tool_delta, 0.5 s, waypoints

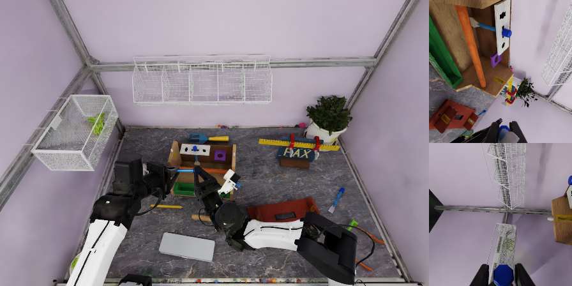R -65 609 381, -45 -23 86, -15 97 18, 24. L -137 598 376, 50 51 70, 7 -83 56, 8. Camera 872, -1 77 64, 100 2 0

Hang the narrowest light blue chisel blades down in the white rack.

R499499500500499500476 L500500500501500500532
